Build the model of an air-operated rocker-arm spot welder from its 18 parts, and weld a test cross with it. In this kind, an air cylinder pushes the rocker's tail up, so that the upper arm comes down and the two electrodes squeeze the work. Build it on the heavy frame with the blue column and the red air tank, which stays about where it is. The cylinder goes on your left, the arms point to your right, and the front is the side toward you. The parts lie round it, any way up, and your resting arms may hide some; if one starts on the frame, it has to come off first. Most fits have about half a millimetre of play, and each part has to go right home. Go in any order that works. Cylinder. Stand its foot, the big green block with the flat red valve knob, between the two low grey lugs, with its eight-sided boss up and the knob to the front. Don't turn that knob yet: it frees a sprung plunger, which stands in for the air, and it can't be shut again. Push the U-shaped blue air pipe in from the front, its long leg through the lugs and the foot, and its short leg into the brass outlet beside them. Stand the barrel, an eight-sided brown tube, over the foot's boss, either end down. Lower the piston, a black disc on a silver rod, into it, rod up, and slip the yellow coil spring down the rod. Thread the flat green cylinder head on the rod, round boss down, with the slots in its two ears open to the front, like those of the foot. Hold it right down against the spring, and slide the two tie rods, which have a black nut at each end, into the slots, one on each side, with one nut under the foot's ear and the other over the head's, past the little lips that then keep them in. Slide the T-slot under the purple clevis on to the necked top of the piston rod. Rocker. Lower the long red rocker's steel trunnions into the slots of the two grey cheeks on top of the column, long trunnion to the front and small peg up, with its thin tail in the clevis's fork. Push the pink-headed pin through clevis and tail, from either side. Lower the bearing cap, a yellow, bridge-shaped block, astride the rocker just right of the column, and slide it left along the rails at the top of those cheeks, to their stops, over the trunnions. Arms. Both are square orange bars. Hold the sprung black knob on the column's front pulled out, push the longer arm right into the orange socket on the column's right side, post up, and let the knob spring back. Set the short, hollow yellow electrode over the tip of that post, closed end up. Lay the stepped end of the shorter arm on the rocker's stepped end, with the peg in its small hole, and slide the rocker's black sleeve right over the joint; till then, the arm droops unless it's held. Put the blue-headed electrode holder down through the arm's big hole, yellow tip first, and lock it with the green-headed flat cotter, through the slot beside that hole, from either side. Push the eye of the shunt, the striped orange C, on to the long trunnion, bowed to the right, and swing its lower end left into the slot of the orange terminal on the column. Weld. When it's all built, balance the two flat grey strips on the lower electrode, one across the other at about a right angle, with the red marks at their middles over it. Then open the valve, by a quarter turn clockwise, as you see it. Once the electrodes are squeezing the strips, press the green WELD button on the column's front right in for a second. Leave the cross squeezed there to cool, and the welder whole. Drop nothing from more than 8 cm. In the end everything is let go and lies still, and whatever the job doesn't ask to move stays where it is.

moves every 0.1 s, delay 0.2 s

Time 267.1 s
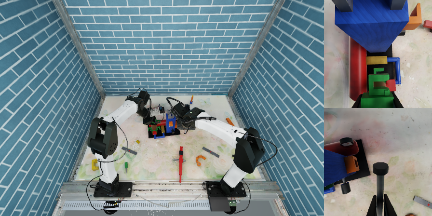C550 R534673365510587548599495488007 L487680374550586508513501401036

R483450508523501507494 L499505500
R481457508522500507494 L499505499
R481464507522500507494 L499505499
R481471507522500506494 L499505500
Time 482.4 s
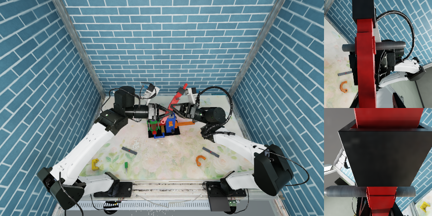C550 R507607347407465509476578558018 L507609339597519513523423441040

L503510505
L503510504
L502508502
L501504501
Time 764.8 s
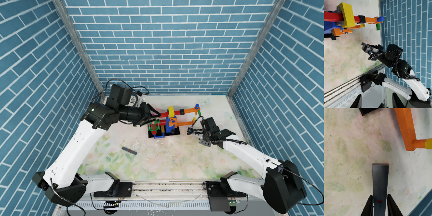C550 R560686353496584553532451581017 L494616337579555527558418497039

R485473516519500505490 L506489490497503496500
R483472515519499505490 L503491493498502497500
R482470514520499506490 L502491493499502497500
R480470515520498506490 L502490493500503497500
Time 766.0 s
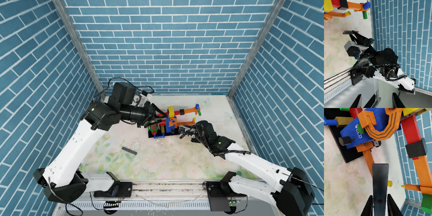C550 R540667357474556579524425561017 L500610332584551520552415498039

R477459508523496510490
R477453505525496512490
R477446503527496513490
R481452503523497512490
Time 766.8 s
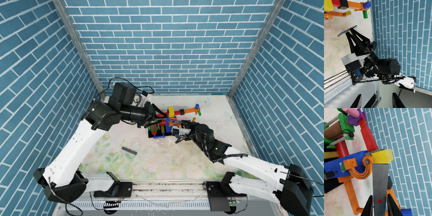C550 R526653357456527586522411539017 L500611331584551519552415497039

R489440489525499518490
R492446489522499517490
R496443486523499519490
R499441483523499520490
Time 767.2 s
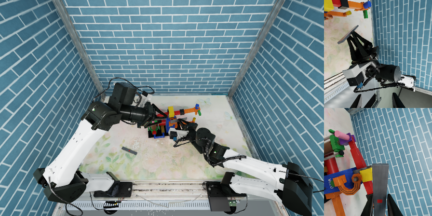C550 R520644353449510585526407526017 L500611331584551519553415497039

R501447483521500519490
R504447482520500519490
R508450483518501519490
R510453483516501519490
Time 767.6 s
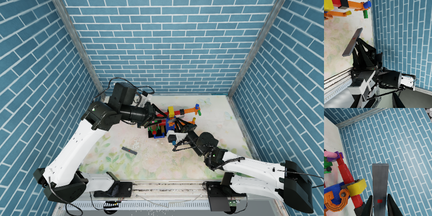C550 R516635348444493583532406514017 L500611331584551519553415497039

R511456484515501518490
R512463488512502516490
R510470488510501515490
R509475488508500514490
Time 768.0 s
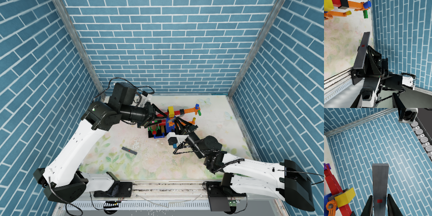C550 R515626344443478579540408503017 L500611331584551519553415497039

R508478488507499513490
R508479488506499512490
R508480488506499512490
R508480488506499512490
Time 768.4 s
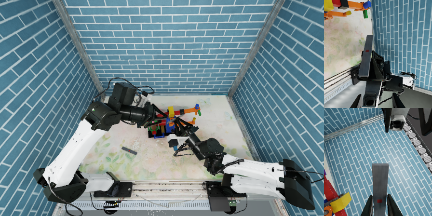C550 R515625341442474577543410501017 L500611331584551519552415497039

R509481490505500512490
R509481493505501511490
R510482495504501511490
R511483497504502511490
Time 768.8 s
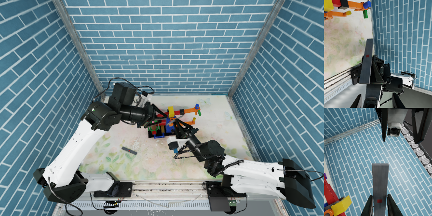C550 R513624338441471575544410500017 L500611331584551519552415497039

R510484497503502510490
R510485497503502510490
R510485498503501510490
R510486498503501509490
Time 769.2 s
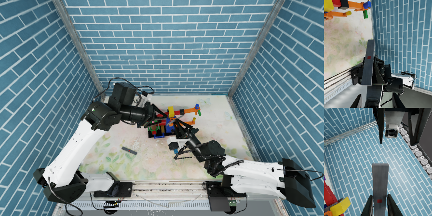C550 R514623338441470575545411500017 L500611331584551519553415497039

R508487498503501508490
R507488499502501507490
R505490499502500506490
R502494499501500503490
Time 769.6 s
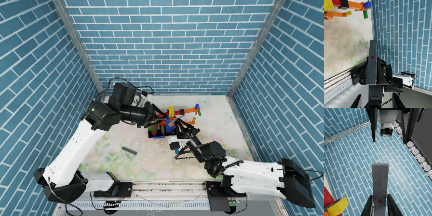C550 R515621338444466575549413498017 L500611331584551519553415497039

R501498500
hold
R499502500
R499502500
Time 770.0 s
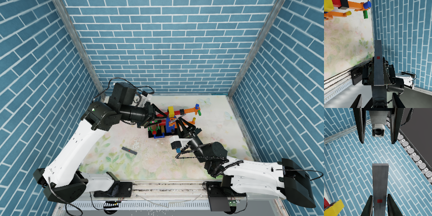C550 R516619338445463575553415496017 L500611331584551519553415497039

R499502500
R499502500
R499502500
R499502500
R499502500
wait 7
L504502501
L508504503499501500500
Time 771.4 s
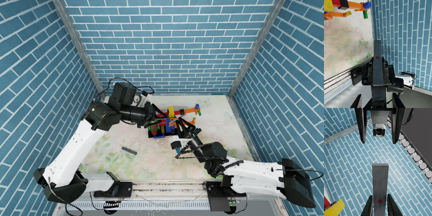C550 R516619338445463575552415496017 L500611331584551519552415497039

L511506504
L513507507499501499500
L516510508
L516512509
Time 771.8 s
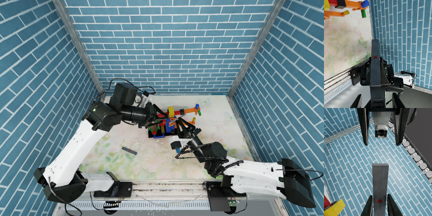C550 R516619338445463575552415497017 L501611331584550519552415495039

L515510508
L512508508
L511507508
L511507508
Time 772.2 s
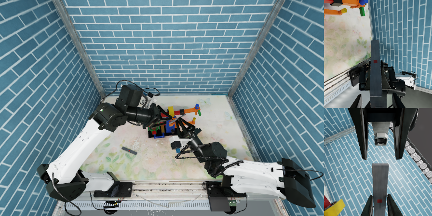C550 R516619338445463575552415497017 L505613332585550517551414495039

L509507507
L509507507
L509508506
L507507506
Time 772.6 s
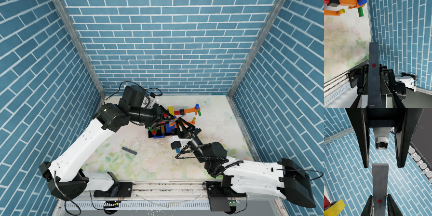C550 R516619338445463575552415497017 L508614333585549518551414495039

L505507506
L504506506
L503505505
L503506505
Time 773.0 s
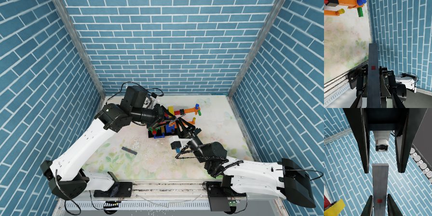C550 R516619338445463575552415497017 L509615333585549518551414495039

L503505504
L502505504
L501503502
hold
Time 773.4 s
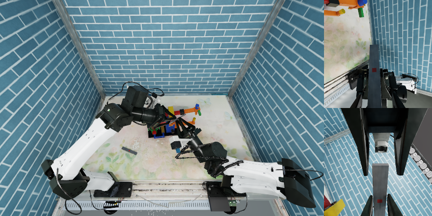C550 R516619338445463575552415497017 L509616334585550518551414496039

hold
L500500500500500500461
L500500500500500500461
L500499500500500500483
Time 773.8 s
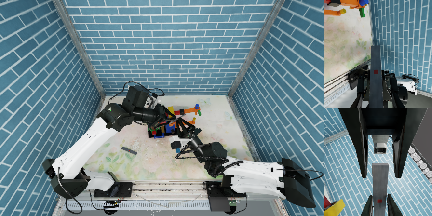C550 R516619338445463575552415497017 L510616334584550518552415497028

L500499500500501500484
L500499500500501500484
hold
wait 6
L500499498
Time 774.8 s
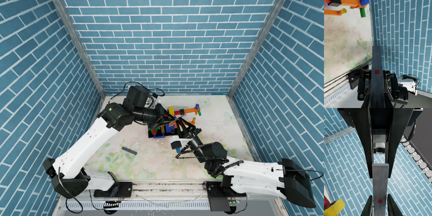C550 R517619338446463576553415496017 L510616334584551518552415497017

L500499498
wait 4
R499500500500499500518
R499500500500499500518
R499500500500499500515
hold
L499500502
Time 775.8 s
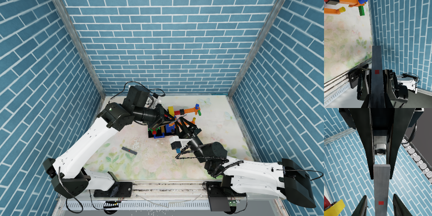C550 R516619337445463575552415497034 L510616333585551516552415496017

L499500502
R505503496 L499499502
R509506489 L499500502
R513508486 L499499502
R515508486 L499500502
R514506490500503500500
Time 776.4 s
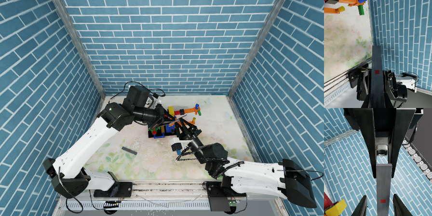C550 R517620335443463574552415498034 L510616333585550516552414496017

R510506495500504499500
R509506496500504499500
R509506497499504499500
R510506495500503500500
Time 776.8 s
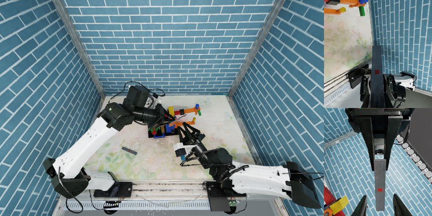C550 R519622331443463573553415498034 L510616334585551516552415496017

R511504495500503500500
R510506495500503500500
R508504496500503500500
R506504499500503500500
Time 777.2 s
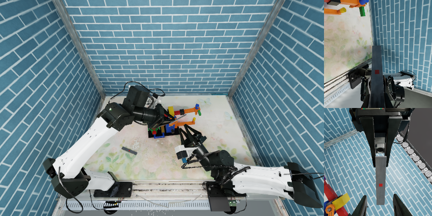C550 R521623329443463573553415498034 L510616334584551517552415496017

R506502501500503500500
R506501501500503500500
R505500501
R505501501
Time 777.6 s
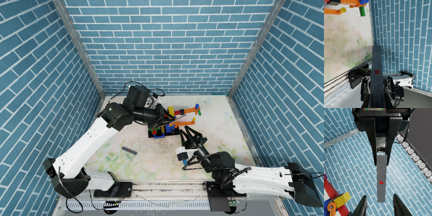C550 R521624328443463574552415498034 L510616334584551517552415496017

R504502501
R503501500
R502499500
R501498500
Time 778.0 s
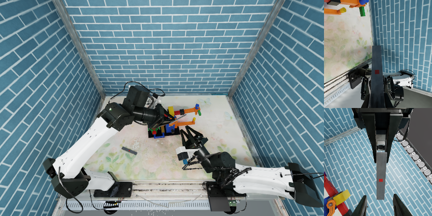C550 R522624329444464575552414497034 L510616334584551517552415496017

hold
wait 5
R503510506493502501500
R507522512485504502500
R513532518478505503500
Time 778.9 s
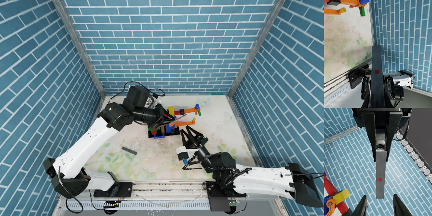C550 R523624329445464575552415497034 L510616334584551517552415496017

R516541521473506503500
R515541523472505501500
R512541524472504500500
R513534527472503499500
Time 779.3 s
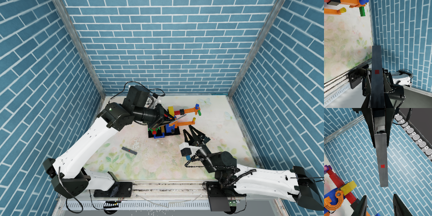C550 R527629332450473582557419508034 L510616334584551517552415496017

R515524528473503501500
R520516527472503503500
R522515524471503504500
R525515518470503505500
